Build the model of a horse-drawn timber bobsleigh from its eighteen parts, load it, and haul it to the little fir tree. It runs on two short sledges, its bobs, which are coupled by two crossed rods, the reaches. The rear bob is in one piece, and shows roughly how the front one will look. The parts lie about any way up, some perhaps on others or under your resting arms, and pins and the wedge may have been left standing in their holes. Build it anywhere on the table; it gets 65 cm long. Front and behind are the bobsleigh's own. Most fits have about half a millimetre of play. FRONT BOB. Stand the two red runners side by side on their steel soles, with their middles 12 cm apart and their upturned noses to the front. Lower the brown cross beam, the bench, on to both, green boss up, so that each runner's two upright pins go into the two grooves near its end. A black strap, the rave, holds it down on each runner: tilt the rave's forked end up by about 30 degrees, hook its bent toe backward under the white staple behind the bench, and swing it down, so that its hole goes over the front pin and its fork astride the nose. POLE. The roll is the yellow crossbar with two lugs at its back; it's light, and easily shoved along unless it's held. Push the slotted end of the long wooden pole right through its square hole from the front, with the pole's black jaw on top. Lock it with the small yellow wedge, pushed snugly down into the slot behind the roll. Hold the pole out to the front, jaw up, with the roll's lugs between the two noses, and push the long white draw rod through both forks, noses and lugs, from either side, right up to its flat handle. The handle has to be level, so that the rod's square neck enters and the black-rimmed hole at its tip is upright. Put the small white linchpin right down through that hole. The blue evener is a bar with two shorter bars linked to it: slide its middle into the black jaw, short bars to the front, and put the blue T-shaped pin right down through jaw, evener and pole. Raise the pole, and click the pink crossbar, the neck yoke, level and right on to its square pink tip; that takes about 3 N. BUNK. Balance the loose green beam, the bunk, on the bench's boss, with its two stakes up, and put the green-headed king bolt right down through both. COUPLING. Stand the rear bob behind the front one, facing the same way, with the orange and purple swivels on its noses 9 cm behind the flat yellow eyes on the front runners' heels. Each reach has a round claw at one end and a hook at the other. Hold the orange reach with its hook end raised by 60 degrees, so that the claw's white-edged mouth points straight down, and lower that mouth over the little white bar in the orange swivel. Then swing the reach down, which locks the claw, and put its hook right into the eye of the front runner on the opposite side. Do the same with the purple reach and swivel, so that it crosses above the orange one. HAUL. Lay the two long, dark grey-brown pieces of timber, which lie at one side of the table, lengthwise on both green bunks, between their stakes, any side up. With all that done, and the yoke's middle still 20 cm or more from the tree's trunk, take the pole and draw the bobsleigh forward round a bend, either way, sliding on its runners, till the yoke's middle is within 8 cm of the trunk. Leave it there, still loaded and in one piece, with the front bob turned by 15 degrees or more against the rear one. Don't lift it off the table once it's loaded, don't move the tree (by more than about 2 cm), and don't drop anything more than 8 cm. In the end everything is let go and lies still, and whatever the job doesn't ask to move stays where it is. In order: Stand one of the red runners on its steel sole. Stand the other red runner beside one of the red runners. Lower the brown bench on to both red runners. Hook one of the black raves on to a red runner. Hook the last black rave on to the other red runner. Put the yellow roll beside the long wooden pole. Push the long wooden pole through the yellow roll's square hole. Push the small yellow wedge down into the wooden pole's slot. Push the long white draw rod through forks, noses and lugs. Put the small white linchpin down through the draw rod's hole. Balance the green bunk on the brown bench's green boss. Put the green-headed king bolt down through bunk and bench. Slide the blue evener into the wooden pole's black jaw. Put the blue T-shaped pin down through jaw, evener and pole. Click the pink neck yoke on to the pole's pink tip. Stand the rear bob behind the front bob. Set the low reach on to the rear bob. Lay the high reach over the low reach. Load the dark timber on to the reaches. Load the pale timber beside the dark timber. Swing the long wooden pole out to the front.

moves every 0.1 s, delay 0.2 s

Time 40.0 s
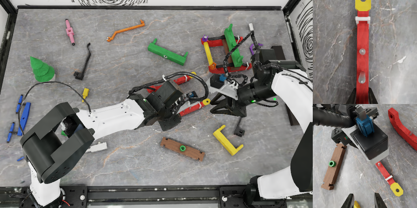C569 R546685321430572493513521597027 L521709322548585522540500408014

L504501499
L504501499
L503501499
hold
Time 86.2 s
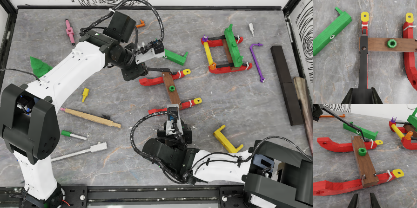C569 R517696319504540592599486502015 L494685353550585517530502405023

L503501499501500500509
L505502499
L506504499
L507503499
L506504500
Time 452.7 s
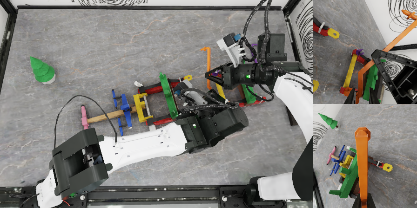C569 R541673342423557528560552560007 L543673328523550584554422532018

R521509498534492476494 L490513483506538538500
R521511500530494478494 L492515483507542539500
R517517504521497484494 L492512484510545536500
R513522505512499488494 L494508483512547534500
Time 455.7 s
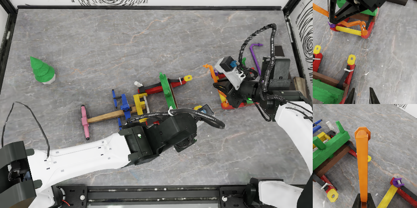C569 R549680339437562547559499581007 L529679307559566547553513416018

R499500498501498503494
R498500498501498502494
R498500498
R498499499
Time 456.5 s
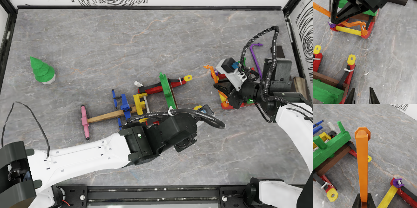C569 R549681338435560547558499582007 L529679307559566547553513416018

hold
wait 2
R499497497494503499494 L488500505500502506500
R498495495488506497494 L477499511500504512500
R493505489477511493494 L459490524500505517495
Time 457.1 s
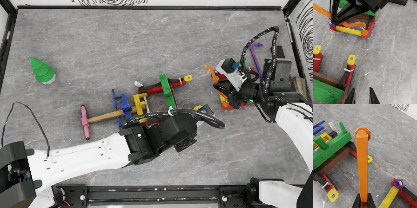C569 R549681338434560546557500582007 L529679307559566547553513416018

R488513487469515488494 L447476534501506519495
R484526478462519481494 L434473536500507519492
R486535471458522475494 L424479532498509520494
R491532469464522471494 L416496521494511522500
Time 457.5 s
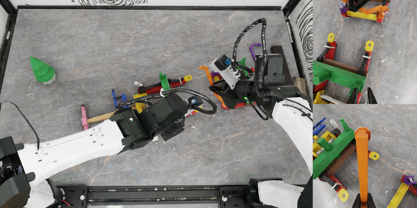C569 R544682336440571537562511578007 L516679316547575546549520415011

R496525472471520470494 L413507512491513523500
R504522478481517474494 L413511501489515520500
R510522484487513479494 L414512493487516517500
R513515490493510485494 L415515484486516512500
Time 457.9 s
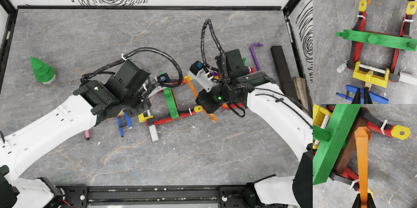C569 R536691327462591515574520564007 L490677328532586541543525413005

R512507495496507490494 L417521476484516509500
R509502496498505493494 L425532468483515505500
R507500496499503494494 L433539465483514501500
R506500496499502494494 L451545464485512498500
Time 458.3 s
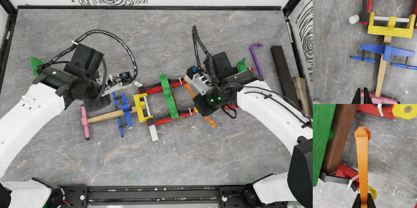C569 R537695325473596511581516557007 L460682328523593528534519408005

R506500496499502495494 L465545467488510496500
R505500496499501496494 L485538475492509495500
R503499498 L498533484495507496500
R501498500 L504520492497505496500
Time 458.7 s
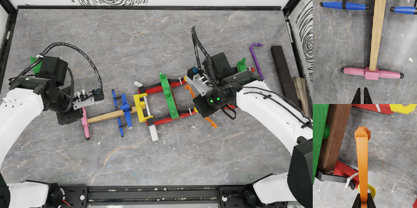C569 R538696324476597510582514555007 L441697319522597512530505405005

R500497501 L505510496498504496500
R499497502 L505503497499503496500
R498497502 L504502495498502497500
R498497503 L503502493497501497500
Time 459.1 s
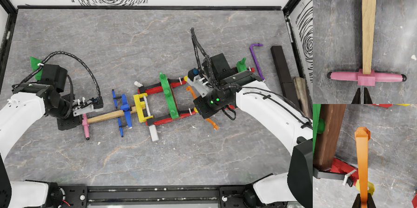C569 R539696323479597509583513555007 L441703317524597510525504403005

R498497503 L503503492496501497500
R498497502 L503503492496501498500
R499498501 L502502492496500499500
L501502493497500499500
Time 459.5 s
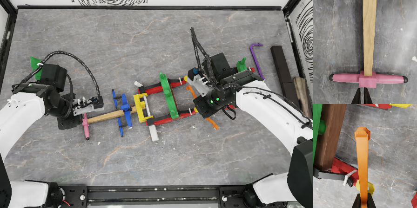C569 R539696324478597510583513555007 L441703318526596510524504403005

L500501495
L500501497
hold
hold
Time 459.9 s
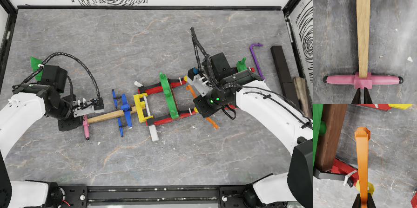C569 R539696324478597510583513555007 L442704316527596508524501403005

hold
R500502501 L501502501
R500504502 L502505502
R500505503 L503505502
R500508502 L503507502
R501510501500500501494 L503507503
R501511500 L503506503
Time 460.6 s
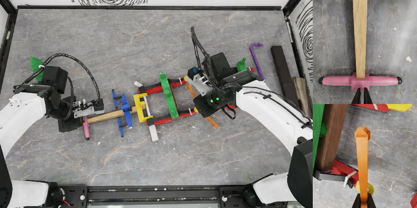C569 R539695324478597511583513555007 L442705315527596506524499403005

R503514498 L503503504
R504516497 L503501505
R505518496 L503500505
R505519496 L503500505
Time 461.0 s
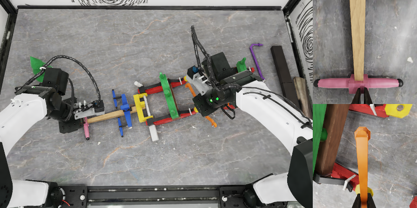C569 R538696326477596513582512555007 L442706315527596506524499403005

R506520497 L503500504
R506520497 L502500504
R507521497497500499494 L501500503
R508523496497500499494 L500500502
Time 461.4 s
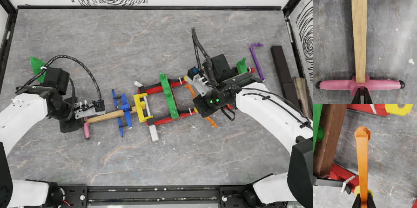C569 R538697326476596514582512555007 L442706315527596507524500403005

R509525495496500498494
R509527495496500498494 L500500502
R510528494495500497494
R510529493495500497494
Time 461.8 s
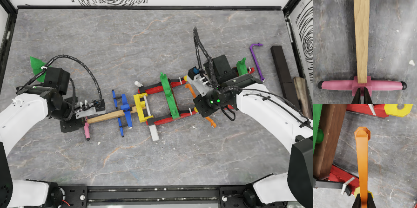C569 R538698326475596515582513556007 L443706316527596507524500403005

R509522494496500497494
R507516496497500498494
R506513497497500498494
R506513496497500498494
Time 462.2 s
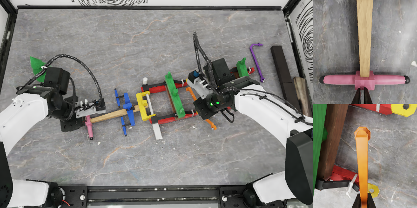C569 R539703326476596513582513555007 L443706316527596508524501403005

R507513496497500498494
R506513496497500498494
R506512496497500498494
R504508496
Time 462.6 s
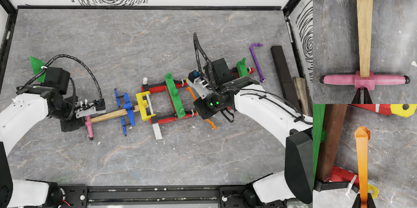C569 R540703326476596512582513555007 L443706316527596508524501403005

R502503499
R502501499
hold
hold
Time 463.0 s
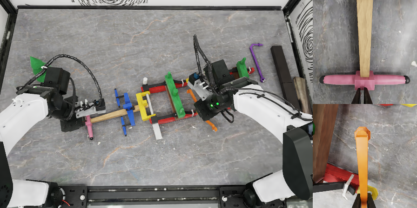C569 R541706325477597510582514555007 L443707316527596508524501403005

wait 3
R497489502502497503494 L501487501
R493478503503494506494 L502475502501501499500
R495464514511491514494 L516464521510507496500
R496450523519487523494 L530457541519513493500
R500438531529485527494 L551461555527520489500
R501436531535482527494 L566466562531526486500
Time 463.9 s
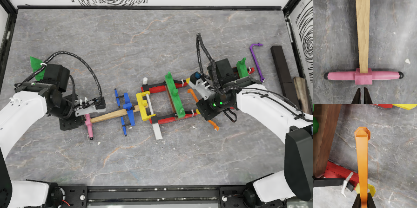C569 R542703326472595512580516558007 L444701318527596509522503402005

R500442523535481523494 L578468562534529484500
R498445520534481519494 L584466562536531482500
R499449517533483515494 L589457557538531480500
R501452515532485512494 L593450552540532479500
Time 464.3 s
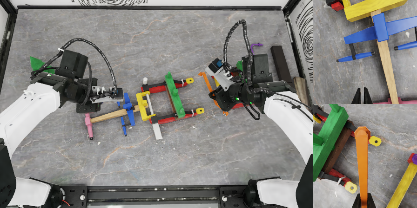C569 R548689335451580534571514569007 L463694331540589523499525403005

R497470508523488509494 L595445541540532478500
R493487504515490507494 L596443532539531477500
R489492502510492505494 L586445522535528479500
R490490502507494505494 L578446515533525480500
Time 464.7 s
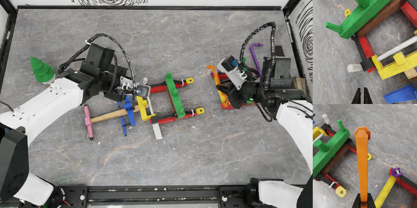C569 R551683338442567546563503577007 L489687342561573531476554419005

R491487504506496505494 L560452510527520482500
R492486504505496505494 L547457508523516484500
R492488503504497504494 L530465509517510488500
R493488502504497504494 L520470510513507490500
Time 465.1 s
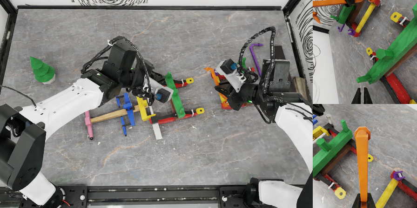C569 R551683338439565546561500579007 L510679343577557529468574440005

R494489502503497503494 L514473510510504492500
R495491502503498503494 L512475509509504493500
R497493502 L510477508508503493500
R498494502 L510478508508503493500
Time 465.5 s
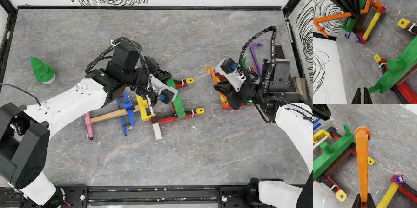C569 R549682338437562546559501581007 L513677344580552529469578446005

R499496502 L508481507507503494500
R500497501 L506486505505502496500
R500497501 L503492503503501498500
R500497501 L501498502
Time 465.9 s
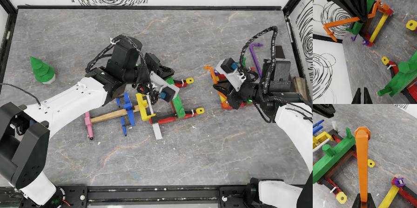C569 R549681338435561546558500581007 L515673345583547529471582451005

R500497501 L499501501
R501498501
R501498501
hold
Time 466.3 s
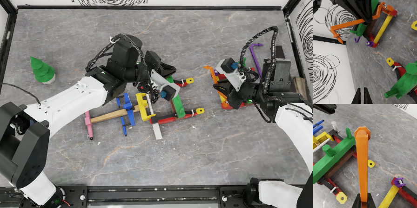C569 R549681338435561546558500581007 L516671346584545530472584453005

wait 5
R500502500
R498503500
R499503499
R499503499
R499504499
R499504499
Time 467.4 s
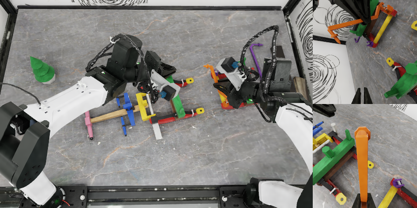C569 R549680339435560547559500581007 L516671346584545530472584453005

R499504499
R499504498
R500504498
R500504498
R501504498
R501504498
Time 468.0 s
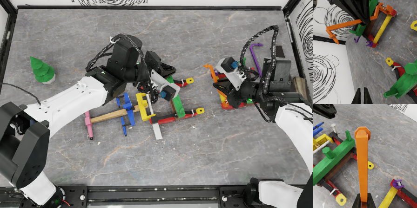C569 R549680339435560547559499581007 L516671346584545530471584453005

R501504498
R500504498
R500502499
hold
hold
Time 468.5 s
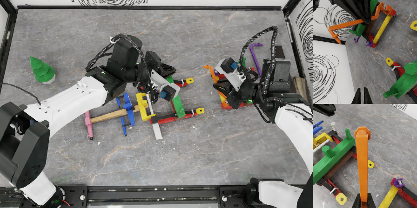C569 R549681338436560547559500581007 L516671345584545529471584453005

hold
R501500501
R502500501500501500494
R502500501
R502500501
R502500501
R502500501
R502500501
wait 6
R500501500
R500503500
R500504500
R500506500
R500506500
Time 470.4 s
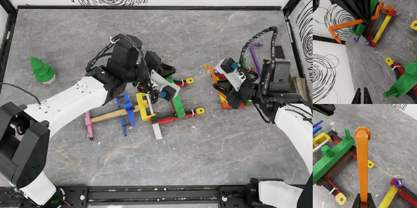C569 R549681339436560548559499581007 L516671346584545530471584453005

R500507500
R500508500
R500510500
R501511501
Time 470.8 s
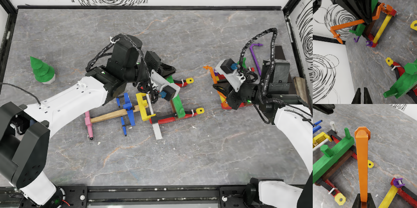C569 R549682339436560548559499581007 L516671346584545530471584453005

R501511501499501500494
R501512500
R501512500499501500494
R501509501
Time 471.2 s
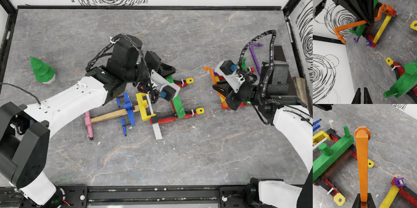C569 R549683339436560548560499580007 L516671346584545530471584453005

R500507501
R500506501
R500505500
R500506500
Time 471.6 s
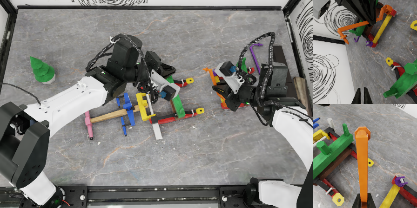C569 R549685339436560549560498580007 L516671346584545530471584453005

R500506500
R500505500
R500503500
hold
hold
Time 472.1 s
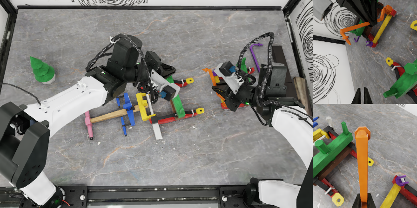C569 R549686339437560549560499580007 L516671346584545530471584453005

hold
R499506499495500495494
R498511499491500490494
R498514500488501486494
R498515501487501483494
R500515500487501483494
R502514500487501482494
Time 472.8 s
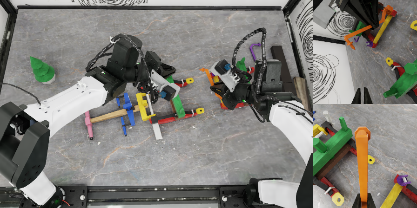C569 R548688339441567544560500580007 L516671346584545530471584453005

R503514499487502482494
R503514499487502482494
R504514498486503482494
R505514499486504483494
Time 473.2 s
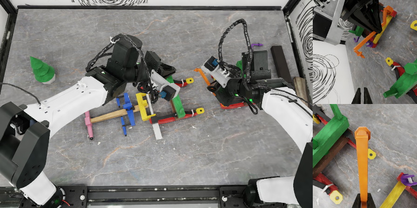C569 R546691341452580536560500580007 L516671346584545530471584453005

R506514498486505483494
R507513498487505483494
R508513497487505483494
R508513497486505483494
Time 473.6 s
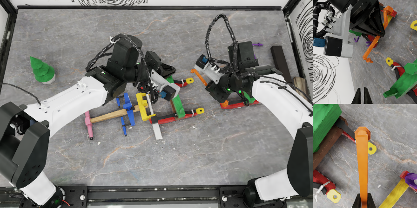C569 R546695342466590527562501578007 L516671346584545530471584453005

R508513496486505483494
R509513495486505483494
R509512494486504483494
R509512493485503483494
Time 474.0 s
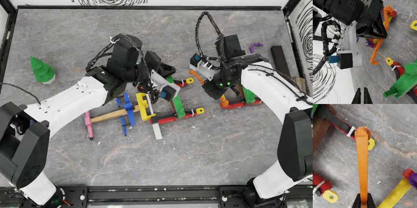C569 R546698342480597517566501575007 L516671346584545530471584453005

R507511494486502484494
R506510494488501486494
R505506494492500490494
R505503495495500493494
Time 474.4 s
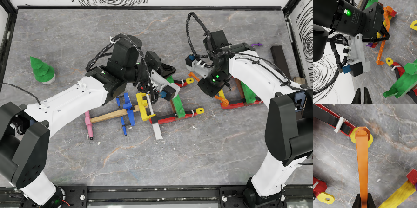C569 R547702343494600505568500573007 L516671346584545530471584453005

R505501495496500496494
R504501495496500497494
R502501495496499497494
R502501495497499497494
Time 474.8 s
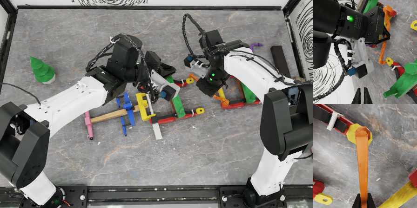C569 R547703343499600502568499573007 L516671346584545530471584453005

R502500496498499498494
R501500496
R501500497
R501500497
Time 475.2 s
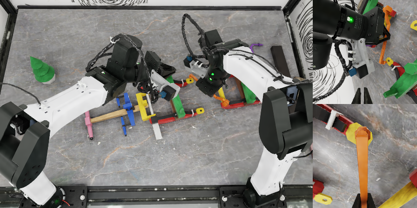C569 R548703343501600501568499573007 L516671346584545530471584453005

R501500497
R501500497
R500500497
R500500497
R500500498
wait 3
R501501499499500499494
hold
R501501499498500498494
R500501500
R500501501
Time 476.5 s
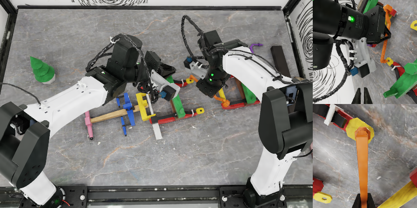C569 R548703342502600499568499573007 L516671346584545530471584453005

R500501501499500499494
hold
R500501501498500499494
R500502501
